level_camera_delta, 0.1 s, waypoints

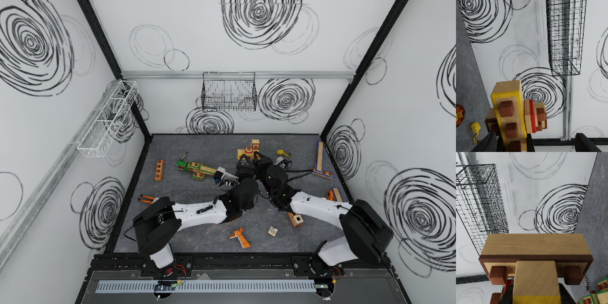R 129 652 513, -27 10 96, -1 99 -11, 31. L 64 619 458, -1 3 100, 10 -99 3, 63. Camera 886, 0 77 64, 100 -1 0

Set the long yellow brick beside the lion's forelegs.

R504464497509500507487 L501490500503501496499
